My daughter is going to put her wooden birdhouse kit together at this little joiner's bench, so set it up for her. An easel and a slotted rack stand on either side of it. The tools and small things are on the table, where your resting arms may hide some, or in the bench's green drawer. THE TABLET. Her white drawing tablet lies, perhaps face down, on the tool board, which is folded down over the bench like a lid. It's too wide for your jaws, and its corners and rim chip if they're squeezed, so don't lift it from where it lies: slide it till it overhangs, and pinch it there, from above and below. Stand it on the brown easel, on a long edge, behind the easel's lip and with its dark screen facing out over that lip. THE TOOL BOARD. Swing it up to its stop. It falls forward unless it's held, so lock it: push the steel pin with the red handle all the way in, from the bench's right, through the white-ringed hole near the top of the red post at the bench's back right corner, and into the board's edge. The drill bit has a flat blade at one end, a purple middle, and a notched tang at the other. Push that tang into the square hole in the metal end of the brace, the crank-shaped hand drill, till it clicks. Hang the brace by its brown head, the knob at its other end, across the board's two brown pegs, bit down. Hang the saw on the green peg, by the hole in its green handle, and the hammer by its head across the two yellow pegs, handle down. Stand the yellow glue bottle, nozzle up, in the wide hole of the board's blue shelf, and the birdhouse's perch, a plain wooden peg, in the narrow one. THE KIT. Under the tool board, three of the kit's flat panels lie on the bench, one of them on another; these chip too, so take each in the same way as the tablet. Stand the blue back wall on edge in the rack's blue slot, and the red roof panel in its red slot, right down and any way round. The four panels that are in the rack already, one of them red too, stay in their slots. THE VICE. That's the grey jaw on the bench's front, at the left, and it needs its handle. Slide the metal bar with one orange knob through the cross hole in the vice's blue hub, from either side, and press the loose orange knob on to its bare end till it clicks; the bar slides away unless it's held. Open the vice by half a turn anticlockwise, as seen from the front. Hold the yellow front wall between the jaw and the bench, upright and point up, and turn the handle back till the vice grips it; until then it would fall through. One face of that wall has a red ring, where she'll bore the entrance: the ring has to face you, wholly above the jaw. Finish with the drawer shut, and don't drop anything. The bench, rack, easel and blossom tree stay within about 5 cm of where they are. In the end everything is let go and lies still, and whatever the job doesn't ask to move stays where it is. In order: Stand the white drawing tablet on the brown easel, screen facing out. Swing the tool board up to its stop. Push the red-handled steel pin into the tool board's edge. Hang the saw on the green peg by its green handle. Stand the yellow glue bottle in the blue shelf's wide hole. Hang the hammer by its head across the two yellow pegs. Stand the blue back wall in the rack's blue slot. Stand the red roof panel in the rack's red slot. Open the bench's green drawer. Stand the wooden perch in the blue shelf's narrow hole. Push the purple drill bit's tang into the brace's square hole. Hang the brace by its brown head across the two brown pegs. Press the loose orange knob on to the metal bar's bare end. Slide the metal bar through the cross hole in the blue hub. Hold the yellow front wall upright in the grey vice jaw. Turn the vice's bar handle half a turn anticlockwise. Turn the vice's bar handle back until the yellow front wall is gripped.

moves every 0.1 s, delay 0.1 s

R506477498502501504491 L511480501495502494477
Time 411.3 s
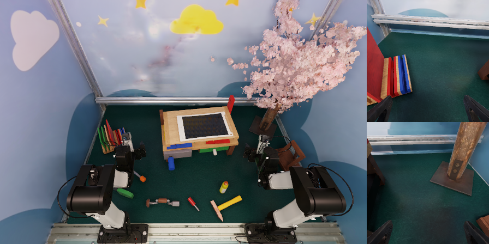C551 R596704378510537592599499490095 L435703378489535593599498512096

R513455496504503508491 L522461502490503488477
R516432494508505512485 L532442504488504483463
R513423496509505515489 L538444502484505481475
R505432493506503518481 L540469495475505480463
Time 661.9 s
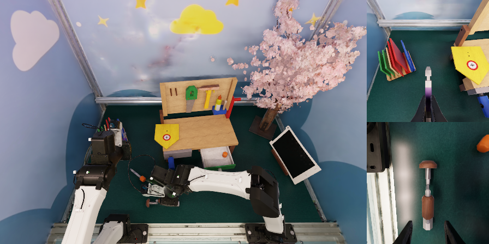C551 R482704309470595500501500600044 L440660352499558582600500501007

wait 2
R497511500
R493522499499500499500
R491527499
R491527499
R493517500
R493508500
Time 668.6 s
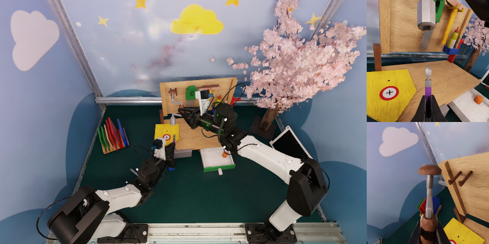C551 R498635376415502553548544576019 L491674360543500590588477458007

R501499499 L498478504505499496494
L497481504504499497494
R500503500 L497484504503499498494
R499503500 L496488504
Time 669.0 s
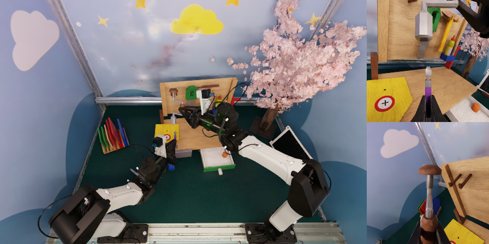C551 R498634376415501553548544576019 L492668361543495590587476457007

R499503500 L495493503
R499503500 L494496502
R499503500 L495498501
R499503500 L496498501
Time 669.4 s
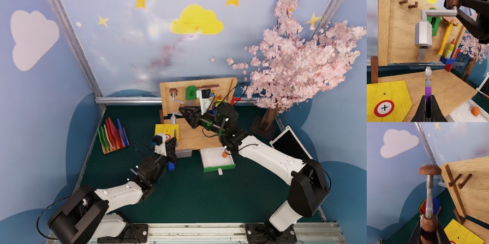C551 R498634376415501553548544576019 L492667362543495590587476457007

R500503500 L496497501
R500502500 L496497501
R499502500 L496497501
R499502500 L498498500
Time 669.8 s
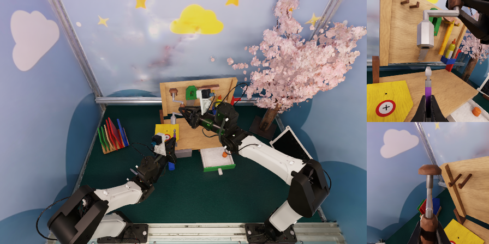C551 R498634376415501553548544576019 L491667362542494591587476458007

hold
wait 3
L499498501
L498495503499501500494
L498495503
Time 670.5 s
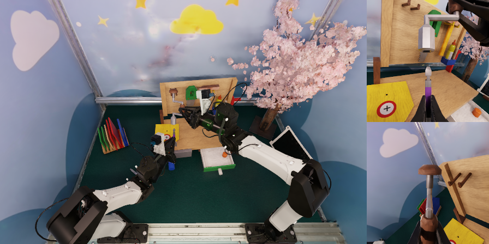C551 R498634376415502553548544576019 L491666363542494590587476458007

L499494503
L501496503
L501497504
L500495505
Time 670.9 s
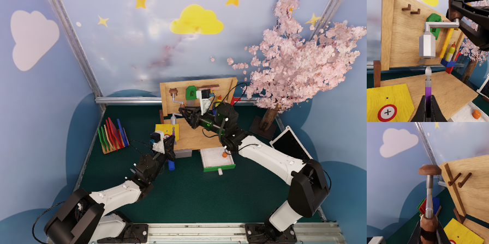C551 R498634376415502553548544576019 L490664364543494590587476457007

L500494505
L500494504
L500494503
L500495503
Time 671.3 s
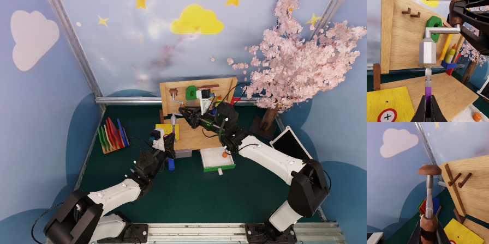C551 R498634376415502553548544576019 L490662365543494590587476457007

L500498502
L500499502
hold
hold
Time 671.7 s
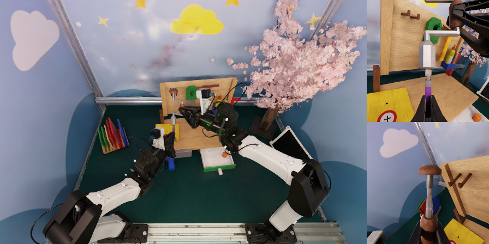C551 R498634376415502553548544576019 L490661365543495590587476457007

hold
hold
hold
hold
L499499501
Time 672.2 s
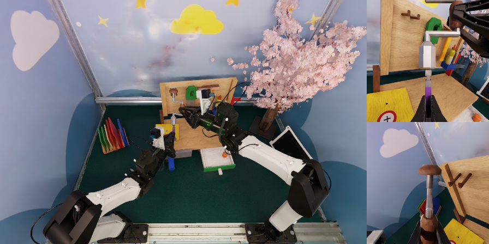C551 R498634376415502553548544576019 L490661365543495590587476457007

L499497502
L500495503
L501493504
L501493503
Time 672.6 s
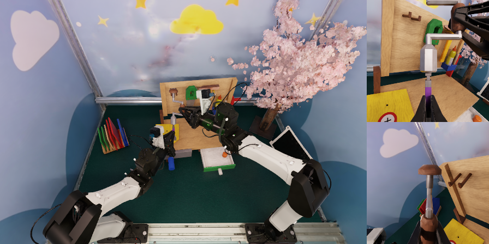C551 R498634376415502553548544576019 L490659366543495590587475457007

L500494503
L500493503
R500502499 L500492503
R499502498 L500490504
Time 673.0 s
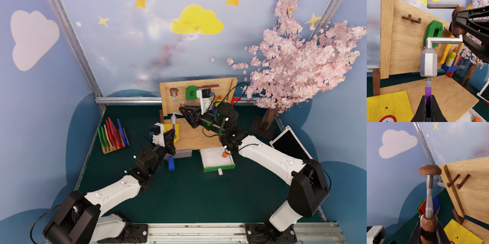C551 R498634377416501555549544575019 L490659368543496590587475457007

R499502498 L500488504
R499503498 L499487504
R499503498 L499486504
R498504497 L498484505503499498494
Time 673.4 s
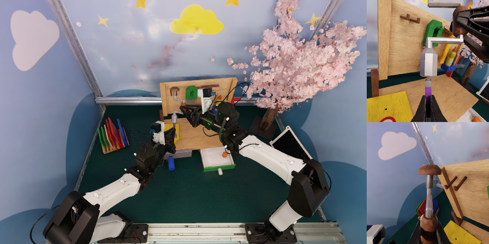C551 R499633378417500555550544575019 L491658369544498590587475457007

R497505497 L498483505503499498494
R497505496 L498481505504499498494
R496506496 L498480506504499498494
R496507495499498498490 L497480505504498498494
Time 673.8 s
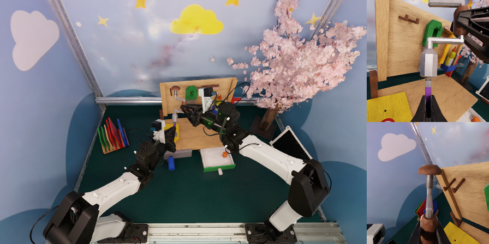C551 R500632378417499556550543575019 L491657369545499589586475456007

R496507495498498498490 L497481505504498497494
R496506495498498498490 L497483504504498497494
R498505497 L498487502504498498494
R498504497 L498487502504498498494
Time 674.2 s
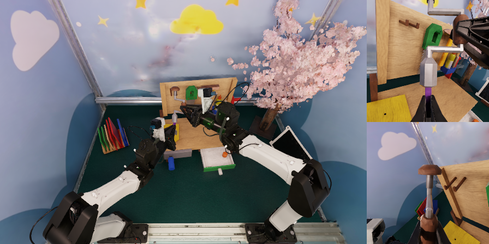C551 R499633378417500555550543575019 L491655370545499589586475456007

R498504497 L497487502504498498494
R498504497 L497486502504498498494
R498504497 L497487502504498498494
R498503498 L498487502504498498494
R498503497 L498487502504498498494
R498504497 L498488502504499498494
R498505498 L498489501504499498494
R498506498 L498491501503499498494
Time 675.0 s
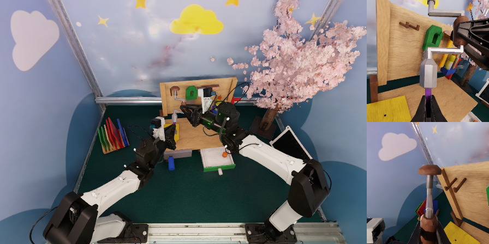C551 R499633378417499555550543575019 L491654370544498590587475457007

R498506498 L498491501503499499494
R498506498 L498494499503499499494
R498507498 L498498498503499499494
R498508498498499498490 L498499497503499498494
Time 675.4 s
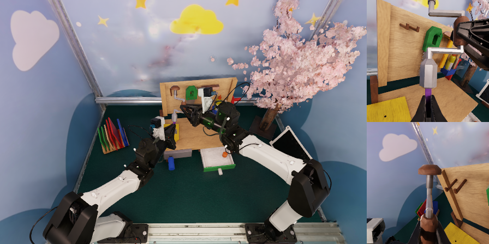C551 R499632378417499555550543576019 L491654371544498590587475457007

R498508498498499498490 L499502496
R499510498497499498490 L499506494
R499512498497499497490 L499508494
R499512499496499497490 L500511492
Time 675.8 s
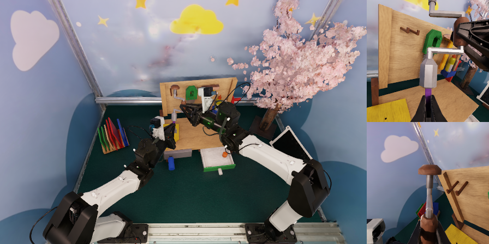C551 R499631377417497555549542576019 L491653370543495590587476457007

R500512499496499497490 L501514491500501499494
R500512500496500497490 L502514491
R501510501497500498490 L502515491
R501508501 L502516490
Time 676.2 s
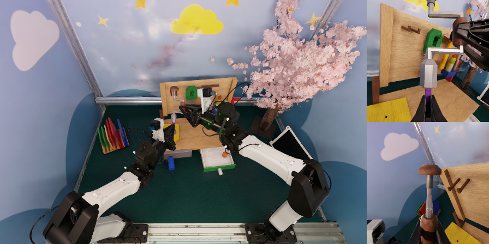C551 R498632377416499554549543576019 L490654370543495590587475457007

R501507501 L502515491
R502506502 L503516491
R503504503 L503516490
R502502503 L503515491
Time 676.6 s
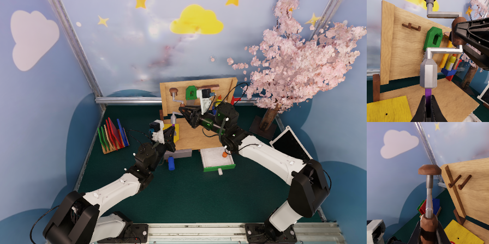C551 R498634376415501553548544576019 L490656369542494590587475458007

R503500503 L502514492
R503499504 L502512493
R503499504 L502512493
R503499504 L502512493
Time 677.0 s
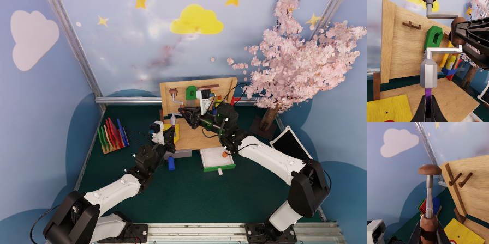C551 R498634376415501553548544576019 L490656368542494590587475458007

R503499504 L503512493
R503498504 L502511495
R503495505502503501490 L502509496
R503494505502503501490 L503507497
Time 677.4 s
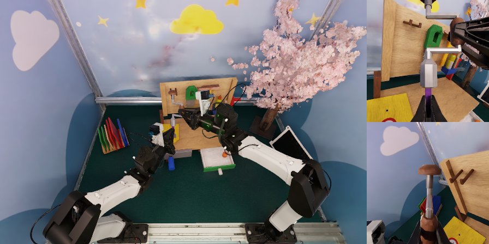C551 R497635375414503552547545576019 L490657367542493590587475457007

R503494504502502501490 L503507498498501501494
R503494504502502501490 L503506499498502502494
R503494504502502501490 L503506499498502502494
R503494504502502501490 L503506499498502502494
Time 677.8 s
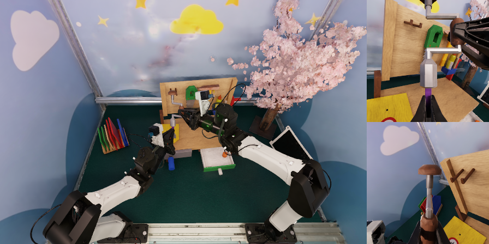C551 R497636375414503551547545576019 L490658367542493591587475458007

R502494504502502501490 L502506499498501502494
R502494504502502501490 L502506499
R502494504502502501490 L502506499
R502494503502502501490 L502506499
R502494503 L502506499
R502494503 L501506500
R502494503 L501505500
R502493503502502501490 L501505500
R502493503502502501490 L501504500
R501493502 L501503500
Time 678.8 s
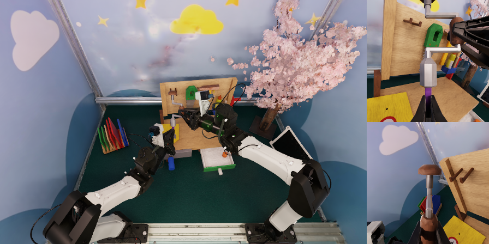C551 R497636375415504552548545575019 L490658367542493590587475458007

R501493502503501501490 L501503500
R501492502503501501490 L500503500
R501492502503501502490 L500502500
R501492502503501502490 L501502500
R501492502502501502490 L501502500
R501492502502501502490 L500502500
R501493502 L500502500499501500515
R501493502 L501502500499501500515
R501493501 L501502500499501500523
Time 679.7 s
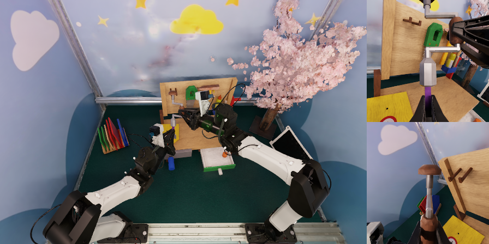C551 R499635378418502557552543574019 L491658367544494590587475456020

R494499493500495501490 L498502501499499500512
R489506487498492499490 L496502499499498500506
R490508487497492499490 L495502496
R492508489497493499490 L490502487
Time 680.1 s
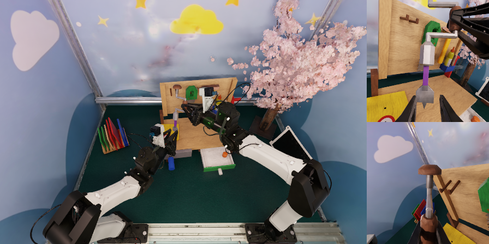C551 R500632379419499559553542574019 L491658366544494589586475456031

R493508491497494499490 L486503478
R494508493497496499490 L482504472498500502500
R497508496497498499490 L481505470497501504500
R498508496499503498490 L480507473493504509500
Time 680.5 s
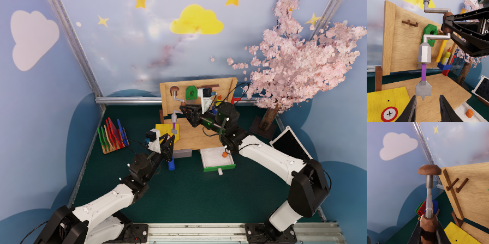C551 R498632377416499554549542576019 L486656357545492589585476454031

R498508496501507497490 L480514477490507515500
R498509495505513495490 L482520480486510520500
R502506496509520494490 L485521480484513523500
R506501498513525494490 L489517477483516523500
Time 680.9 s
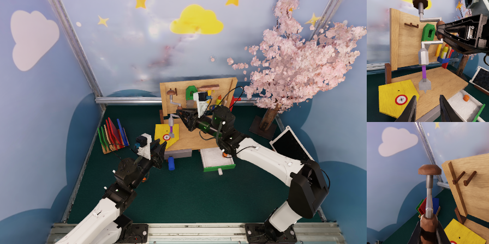C551 R494638373418503558554540574019 L479656350551504586585484450031

R511492499516528495490 L489516474483518523500
R515484501518530497490 L489518472482519523500
R517481501519531497490 L489520469482520523500
R518481501519532497490 L490519467483520522500
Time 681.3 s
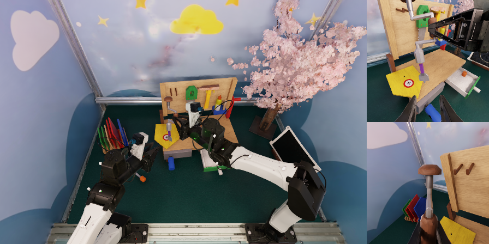C551 R492640370432501573571527566019 L473655344559526577580495440031

R518484501518532497490 L490516465484521521500
R517490502517532496490 L489517466483520520500
R516498503516533495490 L487516465483520520500
R515503502515533494490 L493513471487516514500
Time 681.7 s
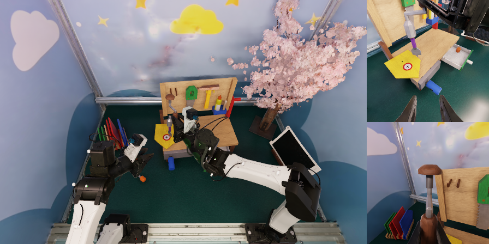C551 R492636368451489586585514550019 L468657336562548562570502429031

R515502500514532494490 L499511477491511508500
R516499503513530495490 L502510484494507503500
R516495507513528497490 L501505491497504501500
R515492517510522499490 L501501495
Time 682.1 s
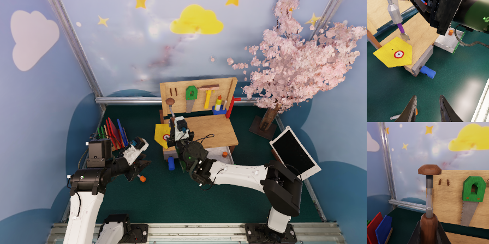C551 R491641367471481594596501530019 L467660332563557552563501423031

R514490522508516501490 L500499498
R513489523505511502490
R512490518504508502490 L500498500
R509494517502506501490 L500497501
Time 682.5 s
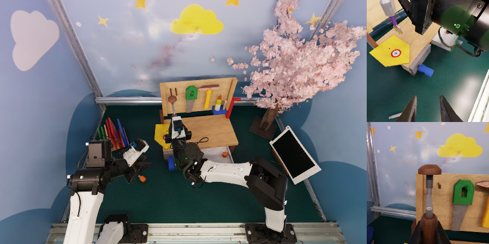C551 R493640373482475595598500519019 L467660331564557551562500422031

R505498514501504501490 L500498501
R503500515500503500490
R503501515
R502501514
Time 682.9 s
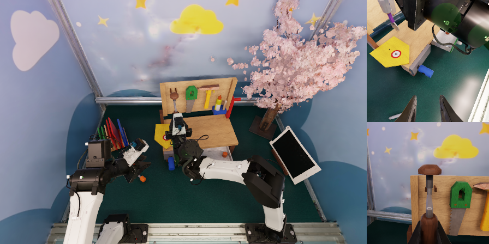C551 R493640376484474595599500516019 L467660331564557551562500422031

R500502514
R499503514
R499503512
R499502509
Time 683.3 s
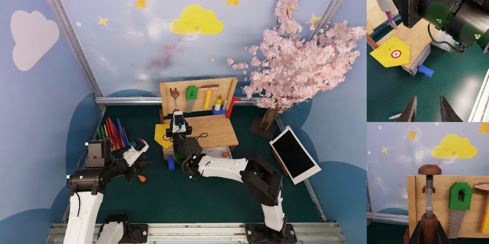C551 R493641379486474595599500515019 L467660331564557551562500422031

R499501506
R499500505
R499500505
R499501505
